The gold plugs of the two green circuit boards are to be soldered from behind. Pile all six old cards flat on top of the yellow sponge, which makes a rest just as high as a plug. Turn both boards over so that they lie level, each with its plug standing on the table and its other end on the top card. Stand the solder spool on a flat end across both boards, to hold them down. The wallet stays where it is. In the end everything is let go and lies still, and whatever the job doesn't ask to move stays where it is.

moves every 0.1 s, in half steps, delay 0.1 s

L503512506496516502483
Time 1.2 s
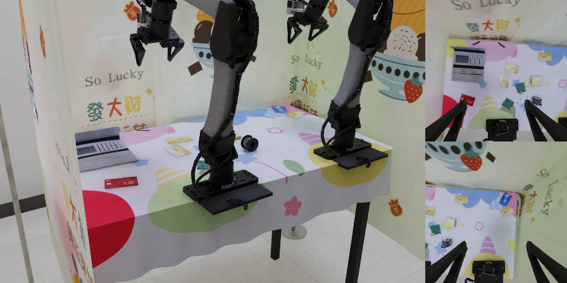C522 R575558619475587542585499553093 L458562549478589539585498553093

L507526513492530503483
L512548523487544505490
L517562534485550505500
L520568540487554505500
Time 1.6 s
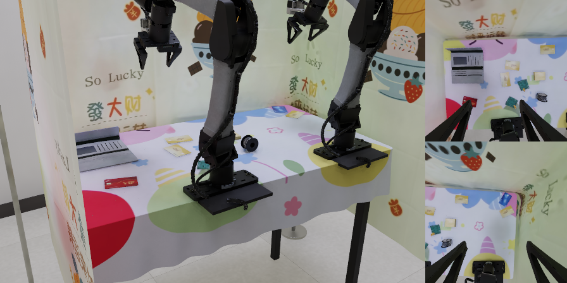C522 R575558619475587542585499553093 L459567550482591536591501542077

L518566544489554507500
L517564546491556507500
L515562546491556507500
L515564546491556507500
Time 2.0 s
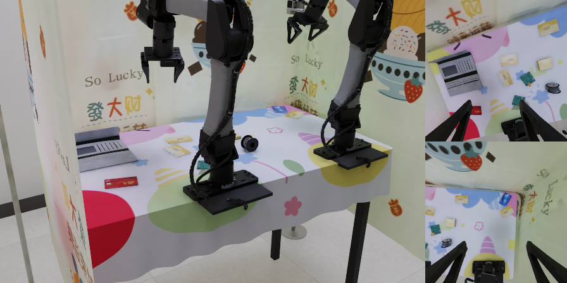C522 R575558619475587542585499553093 L463579556489594532598505517076

L518566544491554507500
L518566544491554507500
L518566542489554507500
L516566542489554507500
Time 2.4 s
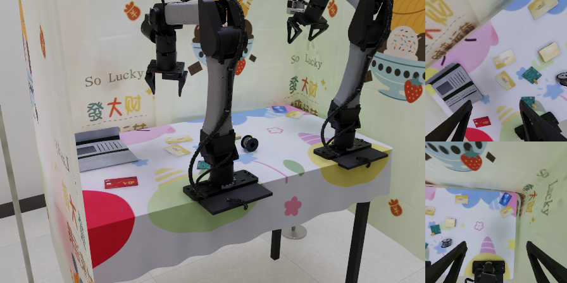C522 R575558619475587542585499553093 L466590562496596528599508489076

L514570538487554507500
L514570536487554509500
L515570534487554509500
L515570534487554509500
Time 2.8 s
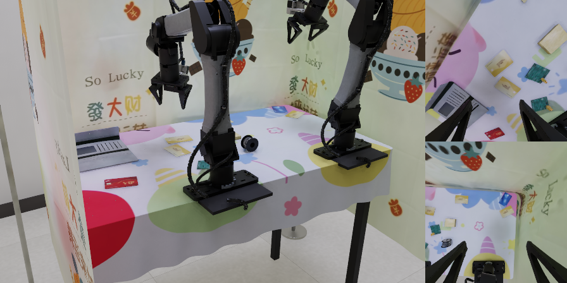C522 R575558619475587542585499553093 L469601568500598522593508463076

L513570531487554507500
L511566527485554507500
L512562523485554507500
L509540513489538505500
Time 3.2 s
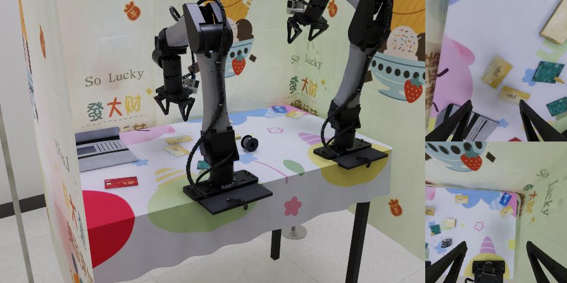C522 R575558619475587542585499553093 L471613573502599515579507439076

L505532511489540505500
L503526510489540505500
L503524508489534505500
L505522509487538505500
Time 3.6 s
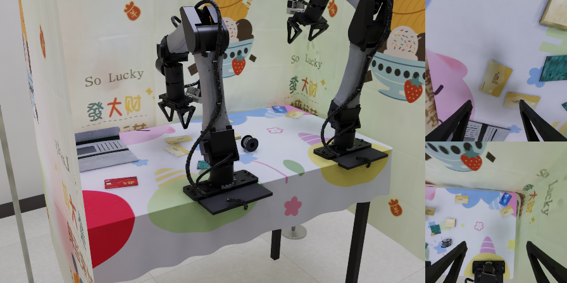C522 R575558619475587542585499553093 L472619575502600509566505425076

L503516506489538505500
L501512506490534503500
L502512500487538505500
L502510498483544504500
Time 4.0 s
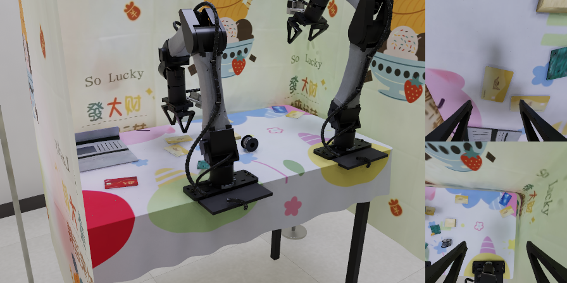C522 R575558619475587542585499553093 L473622577501600505552504415076

L504512496486536503500
L505514492488522501500
L503516486490512499500
L503512486492506497500
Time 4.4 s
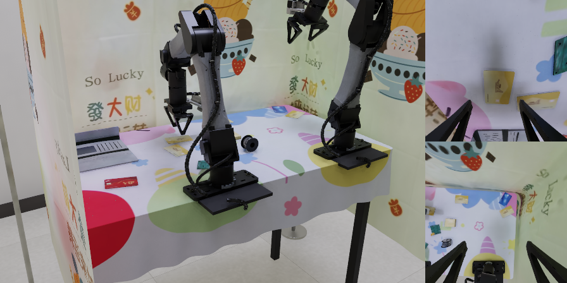C522 R575558619475587542585499553093 L472624578499600502539503408076

L505510486492504497500
L508512485490502497500
L508512485490502497500
L508510485490502497500
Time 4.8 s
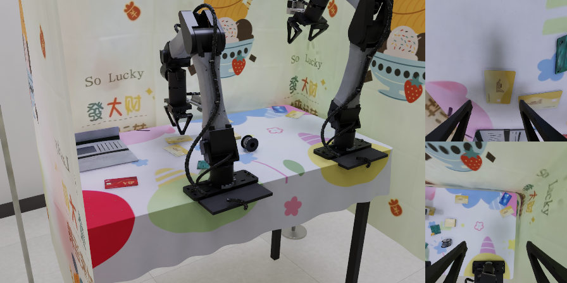C522 R575558619475587542585499553093 L472624579498600503538503407076

L508510485490502497500
L508508485492502497500
L505504486494502497500
L505502490
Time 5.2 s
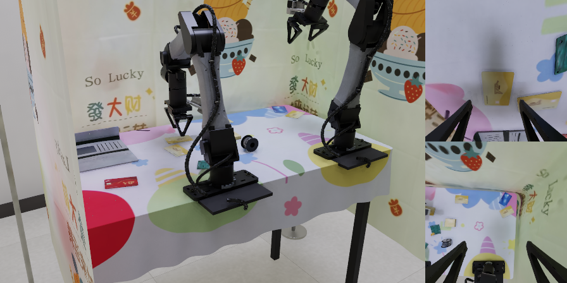C522 R575558619475587542585499553093 L473626578499600501537501407076

L503500494
hold
hold
hold
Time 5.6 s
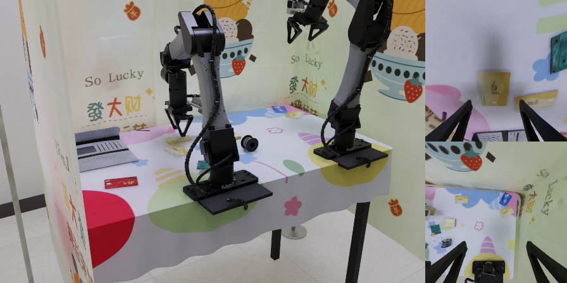C522 R575558619475587542585499553093 L473626577500600499537499407076

hold
L498510502
L496520504500502500500
L493526505
L491526509
L491516511
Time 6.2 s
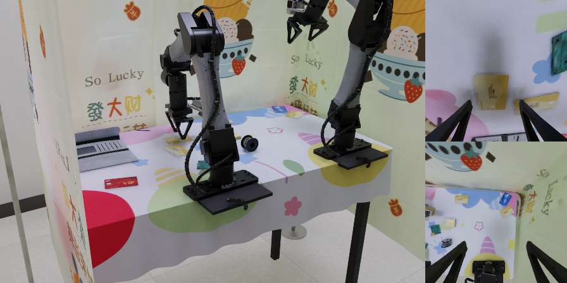C522 R575558619475587542585499553093 L473628576501600497536497407076

L493514511
L493514511
L493518509
L493520509
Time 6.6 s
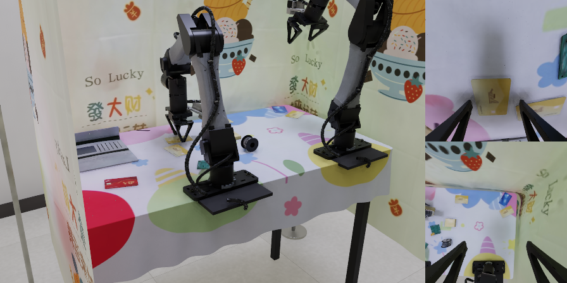C522 R575558619475587542585499553093 L473631576500600497535497406076

L493514509
L493510509
L493510509
L493510509
L493510509
L493510509
L493510509
L493510509
R501520506494514499483 L493510509504500500471
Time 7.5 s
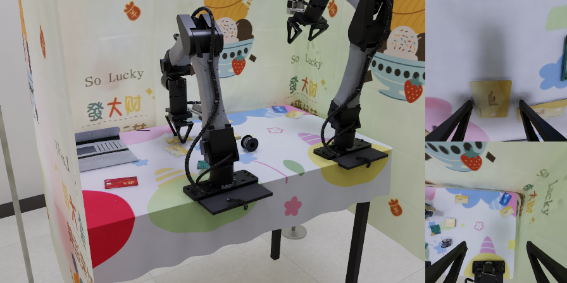C522 R575558619475587542585499553093 L473631576500600497535497406076

R503540512486528501483 L493510509504500500471
R504566521482536500490 L496510504502500500485
R503580528482540502500 L498508502502500500495
R503574530486536503500 L498508502500500500495
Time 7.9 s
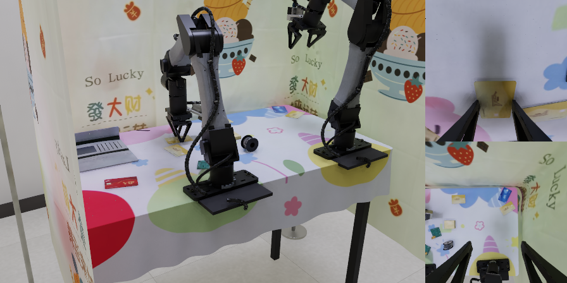C522 R576565619480591537590502544077 L473632577500600498535499406053

R502570534490538503500 L498490502500500500495
R502568538492538503500 L498470502500500500505
R502564536492536503500 L498460502
R504570537490536503500 L510450503
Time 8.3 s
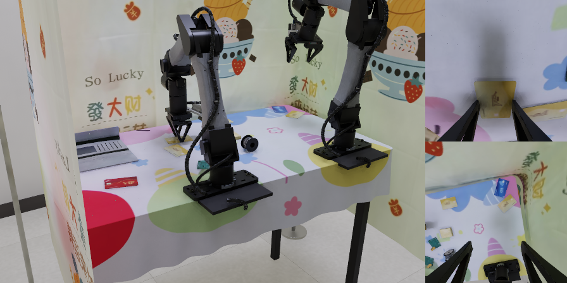C522 R576578623486594531596505528077 L473631577500600498535498406053

R504574537490538503500 L520444504502496500500
R505570533490536501500 L524444504504494500500
R506572535490538501500 L545438509506492503500
R506574537490538501500 L563432511508490503500
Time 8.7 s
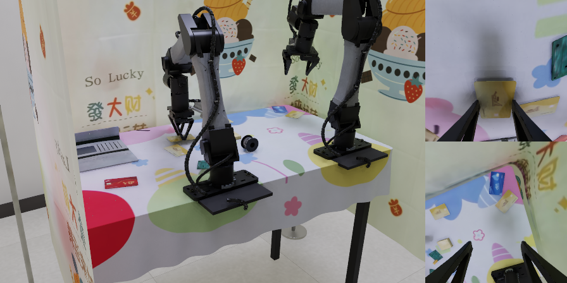C522 R576590627491596525599507512077 L476629576501600495535495406052

R509570533490536501500 L567432513510488503500
R509574531488538501500 L572438507508486503500
R509576531488538501500 L572446503506484501500
R509572527490536501500 L568454501506484501500
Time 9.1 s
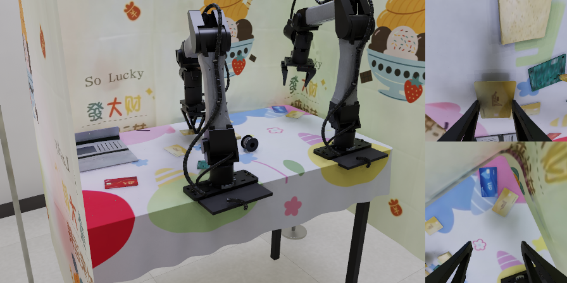C522 R576601631494598520600507495077 L487624578500600496535496407052

R509572525488538499500 L574458500506484501500
R510568523488538499500 L576460500506482501500
R508560521488536499500 L571462497506484501500
R510552517486536499500 L562468498506484501500
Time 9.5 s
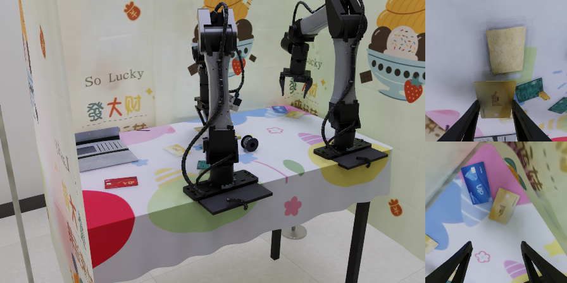C522 R577613635497599513597506479077 L499622578499600496538496407052

R509542513486534499500 L550470499506484501500
R507532511488532499500 L542472498506484499500
R505522513492526499500 L536474500506486499500
R503514510492528501500 L528478501506486499500
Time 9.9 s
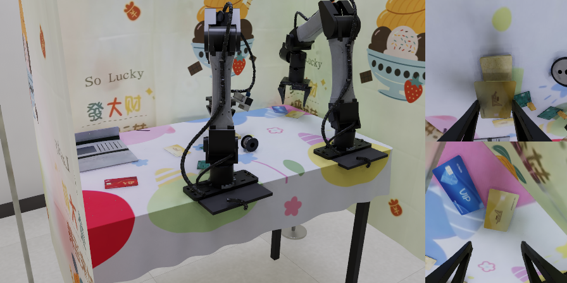C522 R578621636499600506593503464077 L508622578499600496541496409052

R503512508490530501500 L524480500506486499500
R503514506486532501500 L520484502508488499500
R502510500486526501500 L516482504508490499500
R503512494488518501500 L511486507508492499500
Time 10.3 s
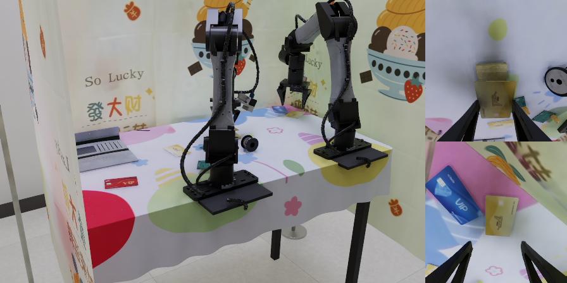C522 R578623639500600504588502453077 L511623577499600495544496410052

R503512490492512499500 L507488511510492499500
R503516492492508499500 L505492509508494499500
R505514492492506499500 L505490509508494499500
R505514490492504499500 L505486511508496499500
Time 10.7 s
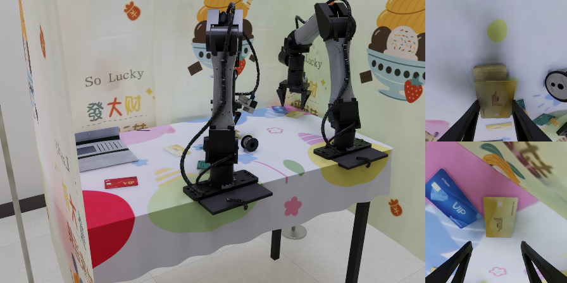C522 R578624639500600502586501449077 L511625577499600495546496411052

R505510490494504499500 L505484511508496499500
R505508490494504499500 L505482509506496499500
R505508488494504499500 L503482506506496499500
R505508488492504499500 L503482506506496499500
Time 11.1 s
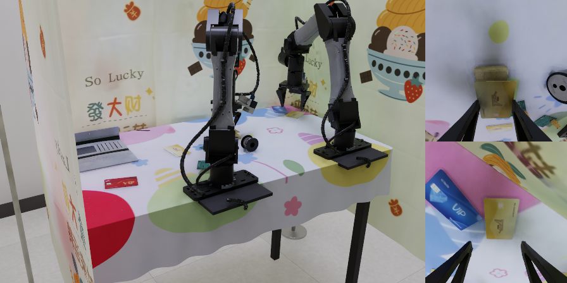C522 R578625639499600502586502448077 L511625577499600496546497411052

R505508488492502499500 L503482506506496499500
R503506488494502499500 L503482506506498499500
R501504490 L503484506506498499500
R501500494 L501486506
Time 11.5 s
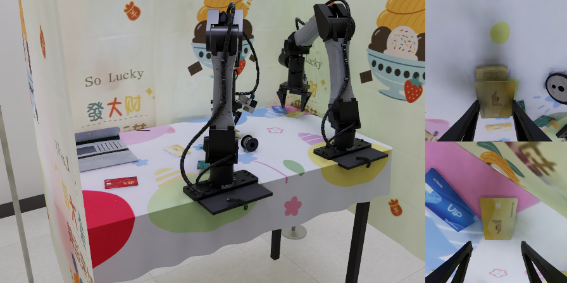C522 R578626639499600500585501447077 L512624577499600497547498412052

L502492504
L502496502
hold
hold
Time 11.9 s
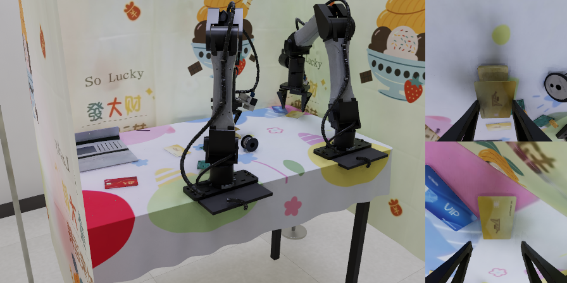C522 R578626638500600499585500447077 L512623578499600498548499412052

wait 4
R502508504 L509506509
R504516504 L517512514498500500500
R505522507 L518518516
R507524509 L517526514
R505522511 L511536507490498501500
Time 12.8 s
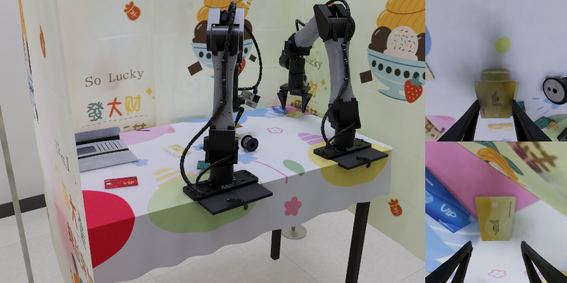C522 R579627638500600499584500446077 L514621580500600501547501412052

R503522510 L506540503490498501500
R501522508 L502538500492498501500
R501524508 L500536498494498501500
R501522508 L498536496494498501500
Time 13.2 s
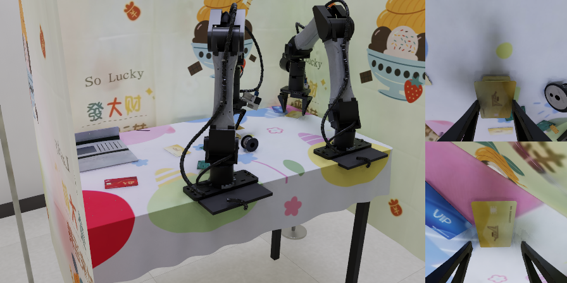C522 R579630638500600499584499446077 L516623582500600500548500412052

R499516508 L499536494492500501500
R499510508 L497536490490500501500
R499508506 L497536488490500501500
R499508506 L497534488490500501500
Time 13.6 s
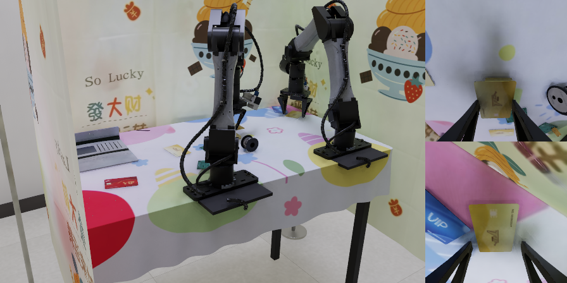C522 R579631638500600499584500446077 L516624582500600501548501412052

R500508504 L497534488490500501500
R502506504 L497534486490500501500
R502504502 L497530486492500501500
R502504502 L497518490
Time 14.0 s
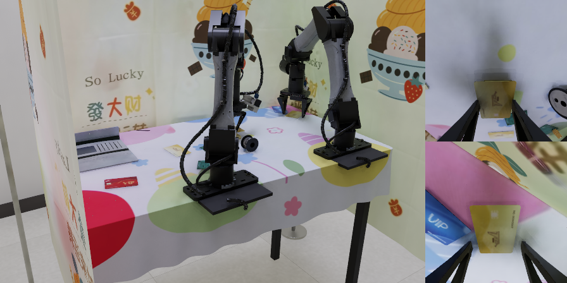C522 R579632638500600499584500446077 L516626582500600499548499412052

R502504500 L498506498
R502504500
R502504500
R502504500
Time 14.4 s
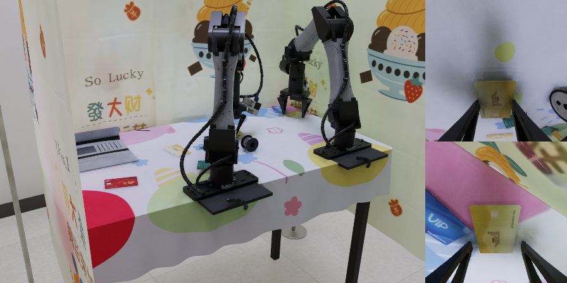C522 R579632638500600499584500446077 L516628581500600498548498412052

R502504500
R502504500500500500471 L500500498498500500524
R502504500500500500471 L500500498498500500524
R502504500500500500484 L500500498500500500515
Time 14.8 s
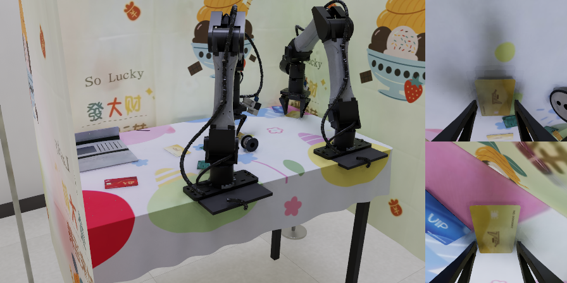C522 R579632638500600499584500446058 L516628581500600497548498412068

R500504502500500500495
R500504502500500500495
R500504502500500500495
R500504502500500500505 L500476500
L500454500
R500482502 L491448491500484500500
R500460502 L482448484502468500500
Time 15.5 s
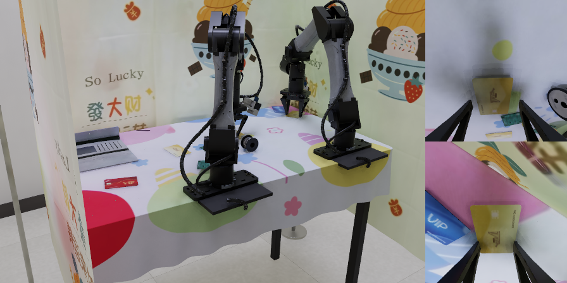C522 R579632638500600499584500446052 L516627580499600495548496412075

R492454495500484500500 L465454464504454500500
R485450490502468500500 L449458450504444500500
R472450477502454500500 L440468437502440500500
R461444468504448500500 L440474439504440500500
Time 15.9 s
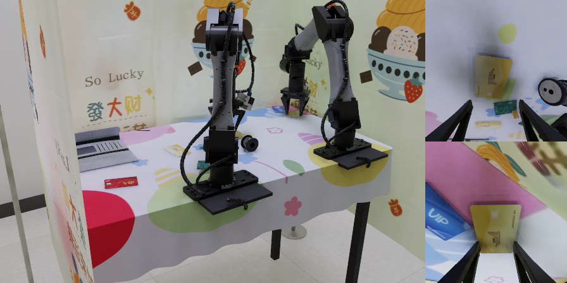C522 R579630637500600497588498452052 L510622575500600496565497424075

R450442461506444503500 L442478440504440500500
R450448455506444503500 L444480442504440502500
R455456451504444500500 L443480446506440503500
R455462449502444500500 L443484446506442503500
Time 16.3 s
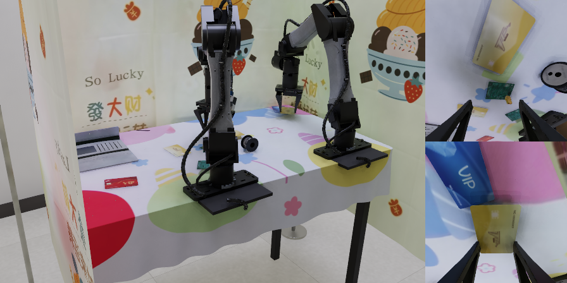C522 R572626632500600498598500478052 L501621564501600495584497446075

R455462451502444500500 L441486444506442503500
R455462451504446500500 L441486444506442503500
R457462451504446502500 L441488446506444503500
R457464451504446502500 L441490446504444502500
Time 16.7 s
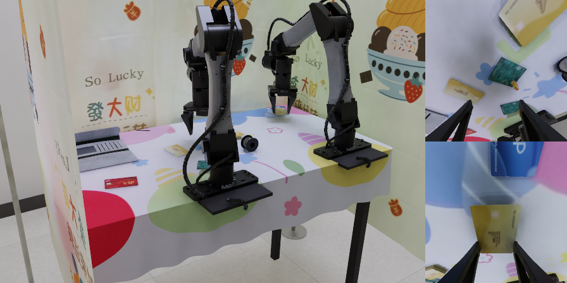C522 R564624624500600497600500506052 L491620554501600495596497473075

R457464451504446502500 L441490444504444502500
R457466451504446502500 L444492442504444502500
R457468449504446502500 L444492440502444502500
R457468451504446502500 L446492438502446502500
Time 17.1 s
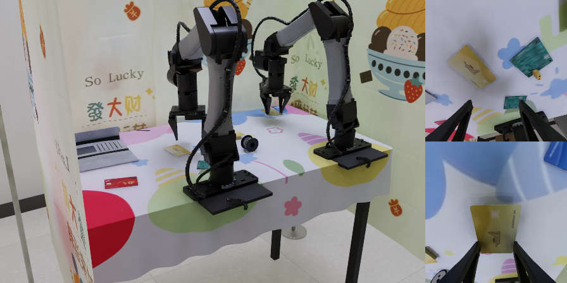C522 R556623617501600498594500533052 L482620544502600496600498503075

R457468451504446502500 L446494438502446504500
R457468451504446502500 L446494436502448504500
R457468451504446502500 L446494438502448504500
R457468451504446502500 L444496438502448504500
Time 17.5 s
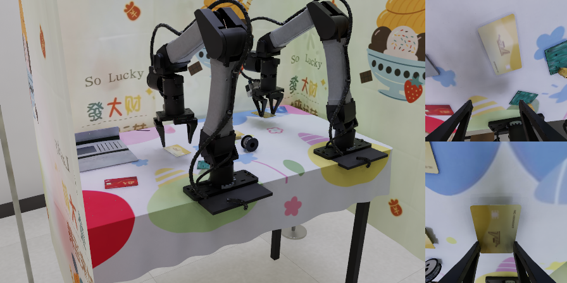C522 R549622609501600497582501558052 L472620534503600497595498532075

R457466453504446502500 L444498438500448504500
R454466455504446504500 L444498438500448504500
R452466459504446504500 L442498440502448504500
R448466460505448507500 L440500441500448504500
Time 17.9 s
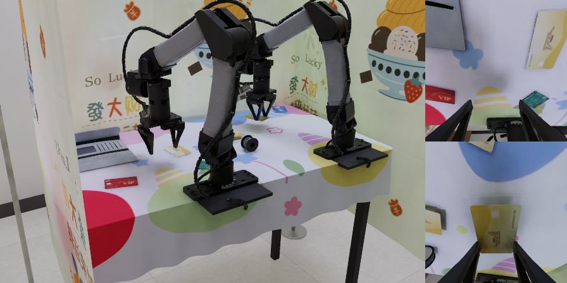C522 R542622601502600497563501578052 L464620524504600498582498558075

R448468462503446506500 L440502443499448506500
R450474461504446504500 L437500449499448506500
R454476463502446502500 L434496453501448508500
R456482463502446502500 L432494457501446510500
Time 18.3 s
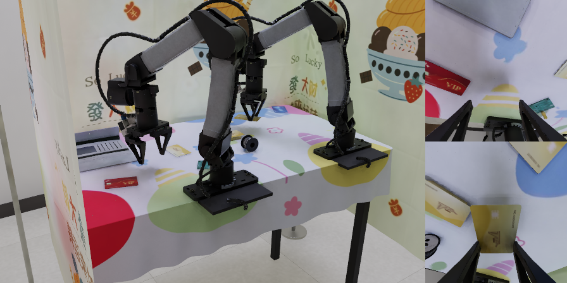C522 R535620595501600498539501592052 L457622514506600498562498578075

R459484466502446500500 L438496459499446510500
R463484468502446500500 L442496462499446510500
R465484470502446502500 L445496464499444510500
R468484475502444502500 L447496464499444510500
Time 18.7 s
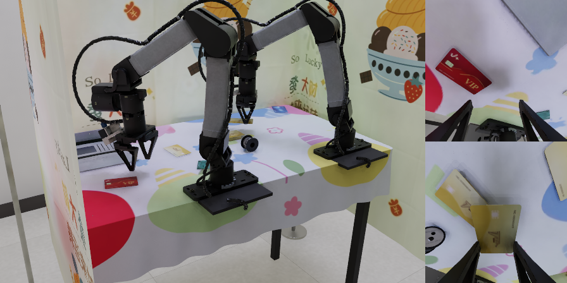C522 R529621589501600498513501599052 L450623507506600499539499592075

R472484477502444502500 L451496469499442508500
R472484479502444502500 L453496471497442508500
R479484486502460502500 L462494482497458508500
R481484488502458502500 L467496485497456508500
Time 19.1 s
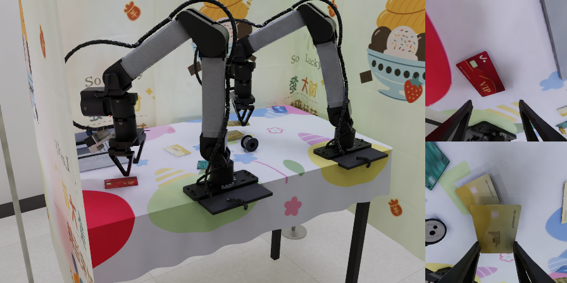C522 R526621585502600499487501599052 L445624502505600500513500599075

R483486490502458502500 L470496483497454508500
R483484492502464502500 L472494483497460508500
R485486492502460502500 L471494485497456508500
R484486494502454502500 L473496487497452508500
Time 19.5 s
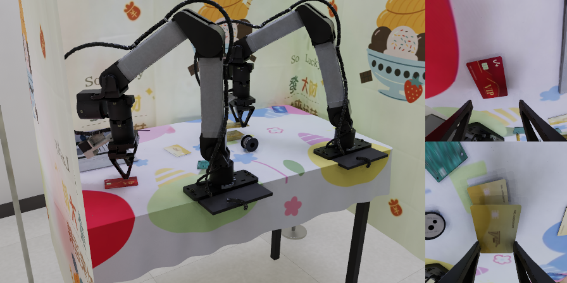C522 R524622584502600499470502595052 L443625501505600500494500600075

R486490495502464504500 L475500489497462508500
R486496495502476504500 L477506490497474508500
R488500497502486504500 L481508492497484508500
R492500495500492502500 L485508492497490506500
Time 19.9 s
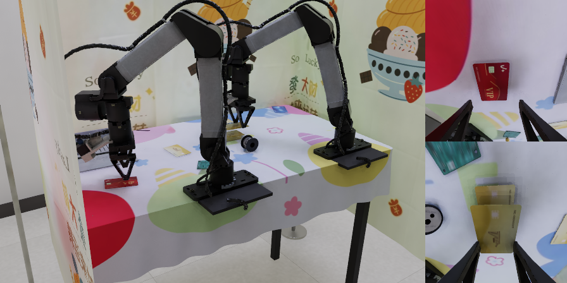C522 R523622584501600499456501590052 L442626500504600500479501598075

R497498494 L489506493498494504500
R499496494 L493504491498494502500
R499494492 L495502491
R499492492 L495500491
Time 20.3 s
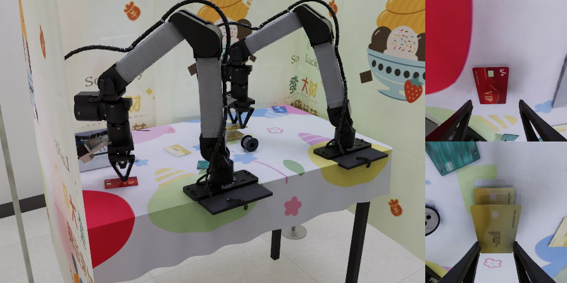C522 R523623584501600500454501589052 L441626500503600500477500597075

R499492492 L495500491
R501492494 L495500491
R500492496 L497500494
R500492496
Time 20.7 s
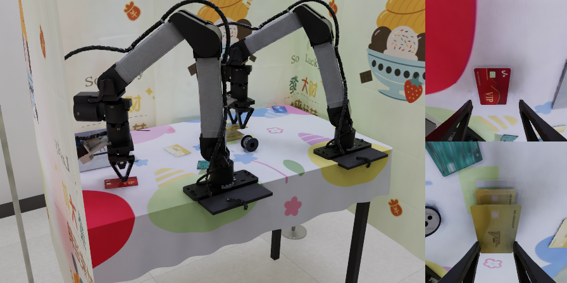C522 R523623584501600500453501588052 L440627500502600500475500597075

R500492498
R498494500
R496494500
R496494502
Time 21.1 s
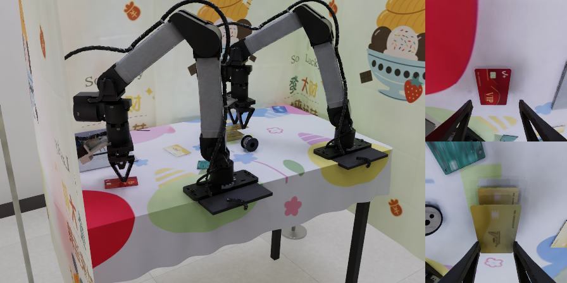C522 R523623583502600499453502588052 L440627500502600501475500597075

R494494501
R496494502
R496496500
hold
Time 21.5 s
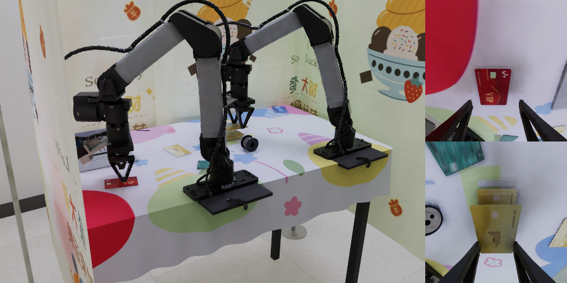C522 R523623583502600499453501588052 L440627500502600500475500597075

hold
R492506497 L496508498
R486512495 L495516493500502500500
R483516492 L495520493
R481520494 L499522494
R482522496 L500518496500506500500
